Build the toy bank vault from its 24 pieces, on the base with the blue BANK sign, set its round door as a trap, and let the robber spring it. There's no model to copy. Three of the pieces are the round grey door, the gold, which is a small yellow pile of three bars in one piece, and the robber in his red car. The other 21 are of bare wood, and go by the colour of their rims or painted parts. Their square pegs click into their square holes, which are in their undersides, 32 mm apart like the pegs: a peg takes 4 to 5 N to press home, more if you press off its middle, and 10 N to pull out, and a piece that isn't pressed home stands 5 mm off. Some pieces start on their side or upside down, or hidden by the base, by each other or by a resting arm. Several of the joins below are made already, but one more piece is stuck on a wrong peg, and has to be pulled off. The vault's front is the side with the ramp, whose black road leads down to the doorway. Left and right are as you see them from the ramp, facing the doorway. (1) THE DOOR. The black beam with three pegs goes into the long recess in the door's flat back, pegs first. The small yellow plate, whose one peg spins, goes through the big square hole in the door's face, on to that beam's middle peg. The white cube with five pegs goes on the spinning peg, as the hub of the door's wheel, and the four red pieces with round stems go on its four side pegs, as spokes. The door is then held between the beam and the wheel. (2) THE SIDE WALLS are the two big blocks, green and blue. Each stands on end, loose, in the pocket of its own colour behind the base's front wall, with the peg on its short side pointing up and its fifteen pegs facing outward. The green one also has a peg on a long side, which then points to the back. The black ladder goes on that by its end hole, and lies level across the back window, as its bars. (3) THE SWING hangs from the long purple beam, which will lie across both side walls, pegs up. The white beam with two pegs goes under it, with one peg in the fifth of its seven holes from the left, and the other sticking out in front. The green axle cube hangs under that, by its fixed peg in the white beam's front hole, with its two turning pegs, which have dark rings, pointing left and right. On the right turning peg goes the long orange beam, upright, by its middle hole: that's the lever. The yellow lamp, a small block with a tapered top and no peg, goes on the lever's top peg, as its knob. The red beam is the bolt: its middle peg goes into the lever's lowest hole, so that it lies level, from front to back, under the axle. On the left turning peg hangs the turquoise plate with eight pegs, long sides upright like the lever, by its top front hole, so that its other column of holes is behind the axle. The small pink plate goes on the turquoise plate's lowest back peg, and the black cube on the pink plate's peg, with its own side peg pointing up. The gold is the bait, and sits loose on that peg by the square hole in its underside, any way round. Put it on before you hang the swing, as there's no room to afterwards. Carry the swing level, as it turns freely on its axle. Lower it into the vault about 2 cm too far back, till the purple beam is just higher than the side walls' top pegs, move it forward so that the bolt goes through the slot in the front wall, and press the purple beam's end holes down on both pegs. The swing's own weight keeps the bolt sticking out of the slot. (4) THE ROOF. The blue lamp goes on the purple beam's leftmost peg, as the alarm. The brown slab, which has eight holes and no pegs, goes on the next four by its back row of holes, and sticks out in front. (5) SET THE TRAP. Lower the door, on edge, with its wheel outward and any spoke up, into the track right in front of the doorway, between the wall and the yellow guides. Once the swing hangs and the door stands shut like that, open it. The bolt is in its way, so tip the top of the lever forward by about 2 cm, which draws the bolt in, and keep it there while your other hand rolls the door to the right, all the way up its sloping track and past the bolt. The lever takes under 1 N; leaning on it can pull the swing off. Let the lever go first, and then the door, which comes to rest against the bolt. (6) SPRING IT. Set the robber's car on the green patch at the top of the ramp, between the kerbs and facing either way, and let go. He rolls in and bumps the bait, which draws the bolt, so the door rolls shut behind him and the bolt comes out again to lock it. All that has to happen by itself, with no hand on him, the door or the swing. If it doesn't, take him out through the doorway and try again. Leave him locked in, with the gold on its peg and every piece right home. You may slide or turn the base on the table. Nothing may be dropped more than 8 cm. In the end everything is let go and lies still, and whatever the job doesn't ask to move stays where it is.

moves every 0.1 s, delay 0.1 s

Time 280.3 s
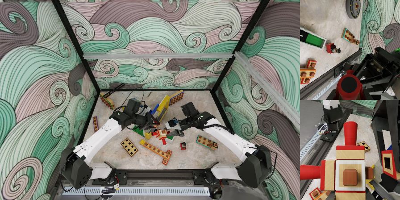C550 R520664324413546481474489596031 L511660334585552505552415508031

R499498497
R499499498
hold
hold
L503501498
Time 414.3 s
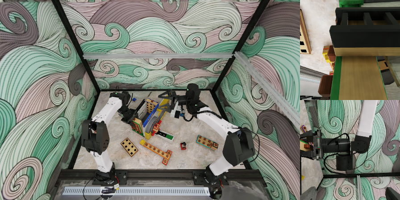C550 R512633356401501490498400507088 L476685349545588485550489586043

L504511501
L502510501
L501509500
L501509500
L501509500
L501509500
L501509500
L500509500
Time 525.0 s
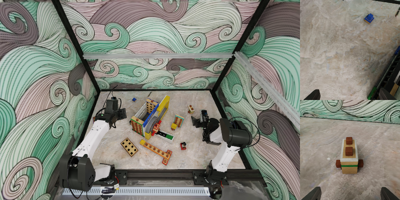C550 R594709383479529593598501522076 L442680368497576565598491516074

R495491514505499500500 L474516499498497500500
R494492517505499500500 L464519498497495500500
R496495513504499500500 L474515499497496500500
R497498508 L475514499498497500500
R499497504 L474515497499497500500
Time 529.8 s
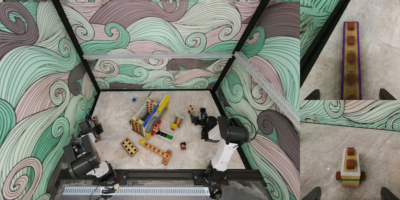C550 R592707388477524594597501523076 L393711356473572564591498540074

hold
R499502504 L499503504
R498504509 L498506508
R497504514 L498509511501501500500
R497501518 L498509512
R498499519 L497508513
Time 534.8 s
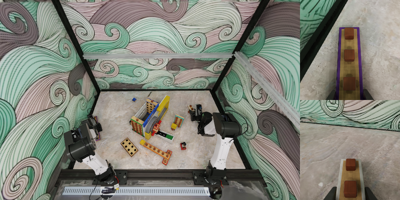C550 R589711399477525594597501524034 L391719365474570566592498539031

L501501499499500499520
hold
hold
hold
hold
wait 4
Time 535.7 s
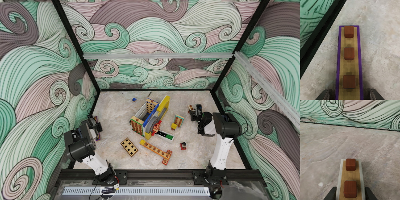C550 R589711399477525594597501524034 L391719364474571566592497539051

hold
L500494497
L501489493
L503481489
L503474486
L506470483
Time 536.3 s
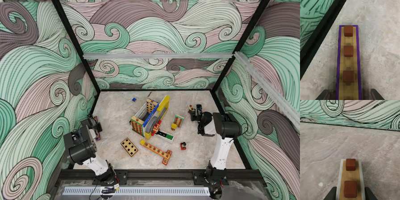C550 R589711399477525594597501524034 L392716363474571565592497539051

L508471478
L510479473498500499523
L511487469497500499523
L510503474497500498512
L508515481497501498500
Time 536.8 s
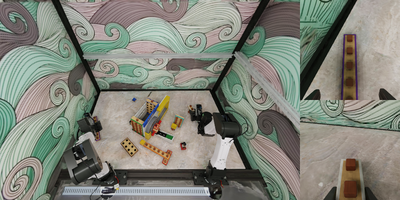C550 R589711399477525594597501524034 L394703357472569567591498540073

L505516489497501499500
L501513497
L498509503
L498509506501502501500
L497505506
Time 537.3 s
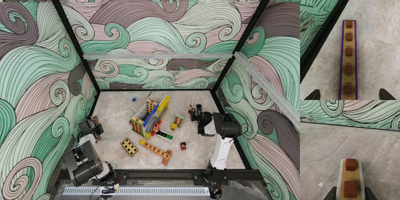C550 R589711399477525594597501524034 L396708353474573564591497541074

L496503507503502502500
L495503508503501502500
L495505509502502502500
L496502508502502502500
L496498507503501502500
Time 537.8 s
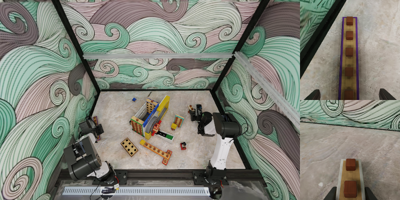C550 R589711399477525594597501524034 L395712354475574563591497541074

L496494507504501503500
L496494507504501503500
L497495506503501503500
L497495505503502502500
L497496505503502502500
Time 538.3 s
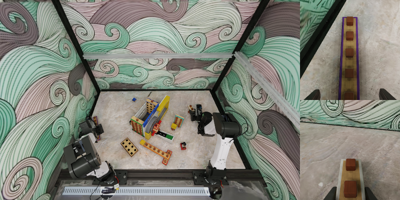C550 R589711399477525594597501524034 L395712355474573563591497541074

L497496505503501502500
L498496505503502502500
L497496505503501502500
L497496505503501502500
L497496505503501502500
L498496505503501502500
L498496505503502502500
L498497504502501502500
L499498503
L499499503
L499499503
L499499502
L499498502
L499498502
L499499502
L499498502
L499498502
L499499502
L497502506
L496506510
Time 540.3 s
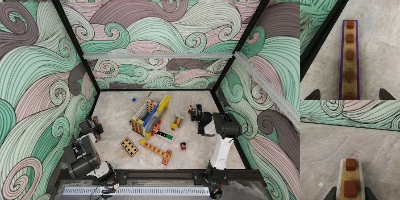C550 R589711399477525594597501524034 L394711356474572564591497541074

L494508514
L493506517502502502500
L491502519504501503500
L491500519504501503500
L492500518504501503500
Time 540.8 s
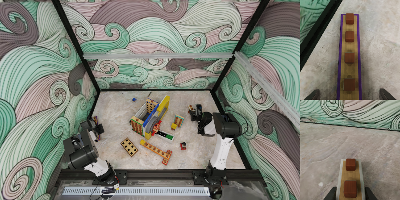C550 R589711399477525594597501524034 L393717359475574563592497540074

L494497514504501503500
L494497513504501503500
L495498512503501503500
L495500512503501502500
L495500511503501502500
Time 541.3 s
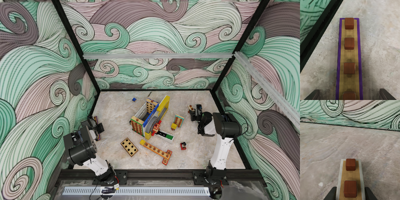C550 R589711399477525594597501524034 L392719361475573563592497540074

L495498511503500502500
L496499509502500502500
L497500508
L497500506
L498500504
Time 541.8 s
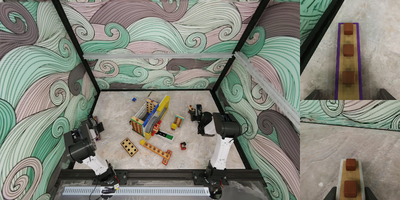C550 R589711399477525594597501524034 L391719364475572565592497539074

L498499503
L498500503
L499500503
L499500503
L498499503
L499500503
L499500503
L498500503
L499500503
L499500503
L499500503
L499500503
L498500503
L498500503
L499500502
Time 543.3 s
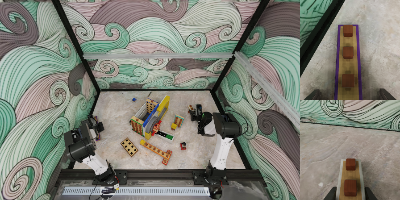C550 R589710399477525594597501524034 L391719364474571565592497539074

hold
L499500500500500500460
L499500500500500500460
L500500500500500500460
L500500500500500500464
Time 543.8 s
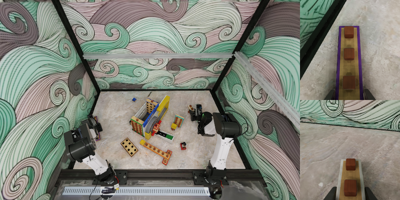C550 R589710399477525594597501524034 L391719365474571565592498539033

L500500500500500500469
L500500500500500500469
L500500500500500500469
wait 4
R500491500 L500493500
R500483500 L500486500
R500471500 L500474500
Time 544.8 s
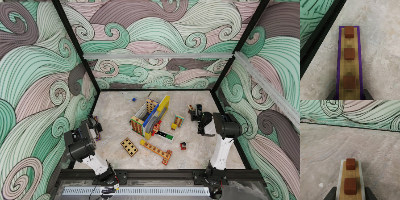C550 R589709399477525594597500524034 L391719365474571565592498539031

R499467499 L500463500
R489465499497501498490 L512451501503505499490
R480465500495502495490 L524446501505510498490
R467463498495502492490 L542449498505517494490
R463460497495504489490 L554452498506522492490
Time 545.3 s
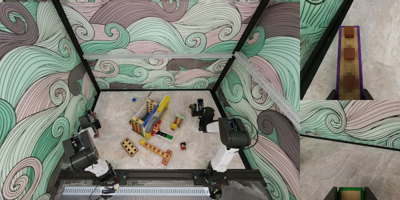C550 R585690399478520595597497523034 L394705365477569568593496536031

R464462490495506487490 L560456497506526491490
R466465485494507486490 L563458496507528491490
R469468479493508485490 L564458496507528491490
R471469476493509484490 L564458496508528491490
R472471472492509483490 L564457496509529492490
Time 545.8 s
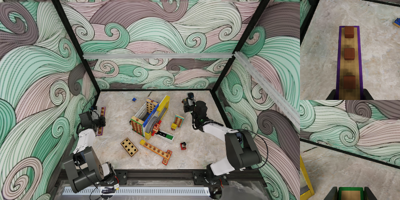C550 R563667392481521596596482522034 L417688365508564577598483504031

R472473468492509482490 L563456495510528492490
R477481470491509483490 L557459495509526492490
R482487472490509483490 L551462495509524493490
R487491475490508484490 L545465495509521494490
R486493475491507484490 L545465494509521494490
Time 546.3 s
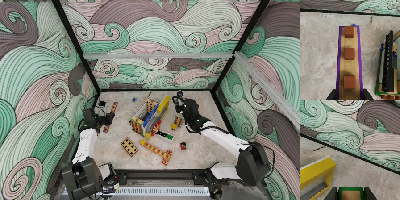C550 R549654382488526596593469520034 L435677365533556576594475477031

R485490474492506484490 L546463494509521494490
R485490476493506485490 L543462494510520494490
R487489478494505485490 L542462494510520494490
R488493479495505485490 L542462493510520494490
R488498481494505485490 L541462493510519494490
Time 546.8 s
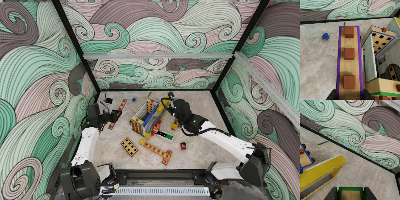C550 R538645370493532595587456521034 L452666364555547569583471453031

R488501482494505485490 L541462493510519493490
R489499482495505486490 L541463493509519493490
R492498483497505487490 L539465494509518493490
R494497484498504488490 L540464496509519493490
R495496485498504488490 L540464496509519492490
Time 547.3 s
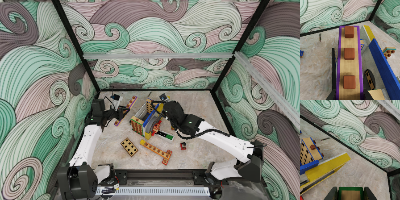C550 R531641363497534594582447522034 L466657363570539560571470436031

R495496487498504489490 L538464496509518492490
R495496489499504490490 L538462494510518492490
R496498491499504491490 L539461494510519492490
R497500493499504492490 L536463494510518493490
R497500495498504493490 L536463494510518492490
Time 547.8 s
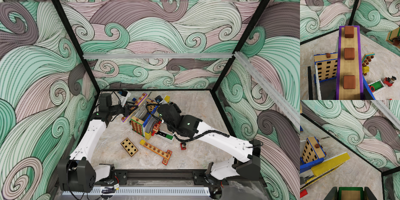C550 R527637357499534594578442522034 L481648363584529545553470421031

R497500496498503494490 L537463493510518492490
R498501498499503495490 L530468493509515493490
R498502498499503495490 L530467494509515493490
R498502499499503495490 L530467493509516493490
R496500499499503496490 L533467493509516493490
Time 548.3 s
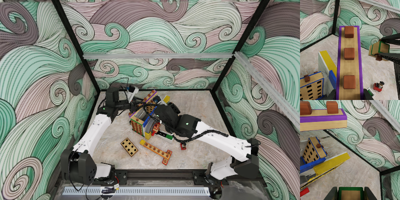C550 R525635356500534594577440522034 L495639362593520529534473410031

R496500498499503496490 L531469492509516493490
R498502499499503496490 L520475493507511495490
R500504500499503495490 L516477494507510495490
R501506501499503495490 L515479494506509495490
R501505501499502495468 L513482493506508496490
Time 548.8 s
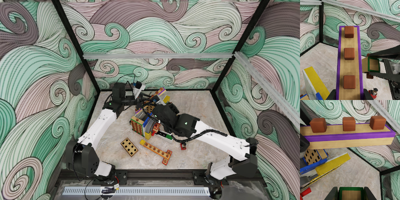C550 R524634355501534594577440521033 L505633362597514518521477405031

R500504501499502496468 L513485493505508496490
R500504501499502496468 L511486494505507497490
R500504501499502496490 L509487495505506497490
R500504501499502496490 L507491495505504497490
R500504501499502496490 L505494495504503498490
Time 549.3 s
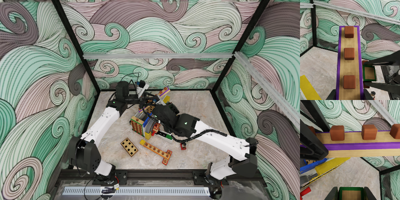C550 R524634355501535594577440521033 L509632361598512512515478404031

R500504501500502496490 L504495495504503498490
R500503501500502497490 L505499496503502498490
R500503501500502497490 L505502497502502499490
R500503501500502497490 L505504497
R500503501500501497490 L503505498
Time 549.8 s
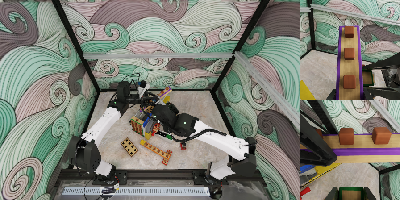C550 R524634355502535594577439521033 L511630360599510511513480403031

R500503501 L501504499
R500503501 L500503499
R500503501 L500503499
R500503501 L499503499
R500503501 L500503499
R500503501 L500503499
R500503501 L499503499
L500503499
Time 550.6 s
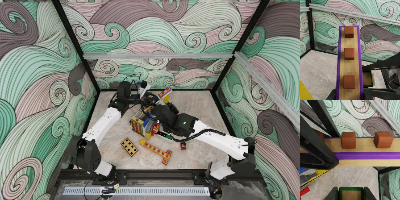C550 R523635355503535594576438520033 L512631360599510510512480403031

L499503499
L500503499
L500503499
L500503499
L499503499
L500503499
hold
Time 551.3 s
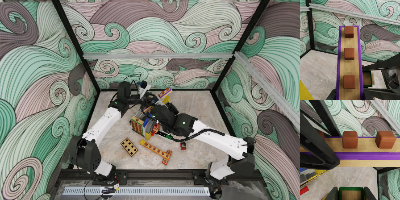C550 R524635355503535594575438520033 L512631360599510510512480403031

hold
hold
R499498499
R497496498499501501490
R496495497
R497495496
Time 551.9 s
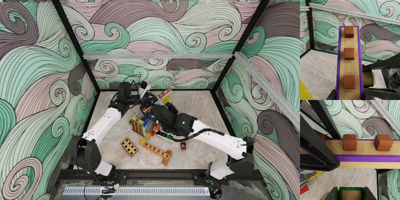C550 R522634355503535594575437521033 L512632360599510510512480403031

R499497496
R499497496
R500498498
hold
hold
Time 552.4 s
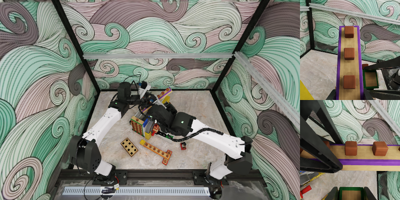C550 R521633354504535593575437521033 L512632360599510510512480403031

hold
hold
hold
hold
hold
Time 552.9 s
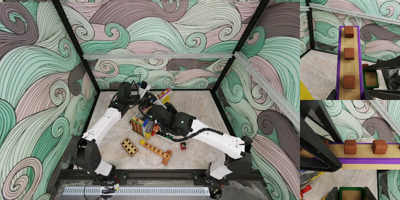C550 R522633354504536593576438521033 L512632360599510510512480403031

hold
R499499500
hold
hold
hold
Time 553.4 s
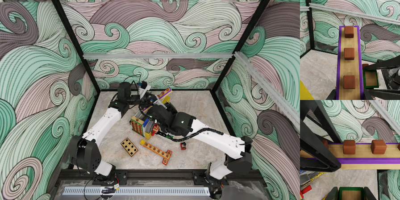C550 R522633354504536593576438520033 L512632360599510510512480403031

hold
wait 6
R498499500
R497498501
R497498501
R498498500
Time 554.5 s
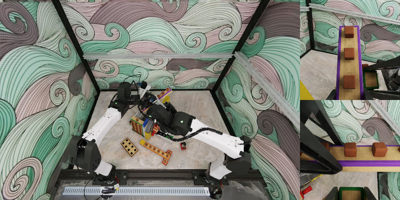C550 R521632354504535593576438520033 L512631360599510510512481403031

R498498500
R498497500
R497494500501500502490 L500505500498500500490
R495491500502500504490 L501509499497500501490
R494489499502500506490 L502512499495501502490
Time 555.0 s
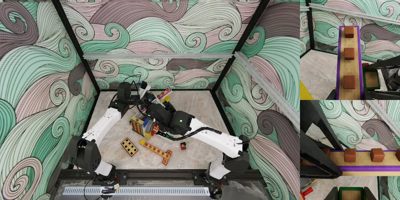C550 R519630354503535594577439520033 L512633360599511510512479403031

R492487500503499507490 L503511499495501502490
R492487500503499508490 L503513500494501502490
R492486500504499509490 L503516500493501502490
R491484500504499510490 L504519501491501503490
R490483500504499511490 L504521501491501503490
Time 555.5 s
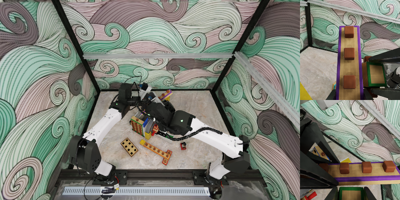C550 R517627353500533595580443519033 L512635359599512509511476404031

R492485501503499509490 L504518501492501503490
R493488502503500508490 L504517501492501503490
R498497503501500503490 L502510501495501501490
R501502503500501500490 L501504501498501500490
R503506503499501498490 L501500502500501500490
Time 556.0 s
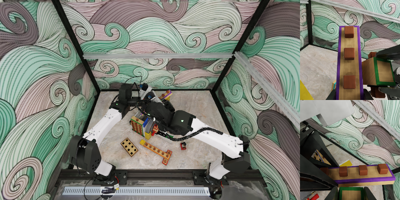C550 R516625353499532595581444519033 L512636359599513510513475404031

R503506503
R504509503498501496490 L500497502501501499490
R505511503498501495490 L499494502502501499490
R506513503497501494490 L499491502504500498490
R506514503497502493490 L498488503505500498490
R507516503497502492490 L498485503506500497490
R507515503497502493490 L497486503505500498490
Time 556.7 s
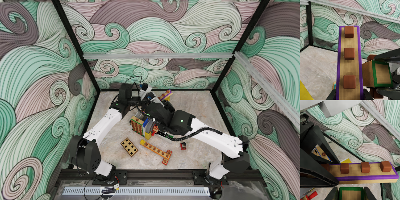C550 R517627353501533594579442520033 L512635359599512510512477404031

R507511503498501495490 L498487502505500498490
R506509503498501496490 L498488501504500498490
R505508503499501497490 L498488501504500498490
R505506503 L498489502503500498490
R505506503 L498490502503500499490
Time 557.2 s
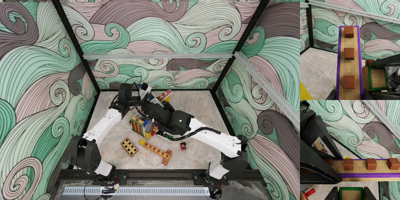C550 R518629353502535594577439521033 L512634359599511510512479403031

R505506503 L498491502
R505505503 L498491502
R504505503 L498491502
R504504503 L498491502
R504504503 L499492501
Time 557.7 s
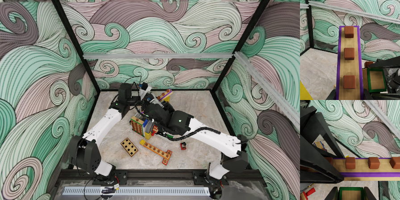C550 R518629353503535594576439521033 L512633359599511510512479403031

R504504503 L499495501
R504504503
R504504503
R504503502
R502500501
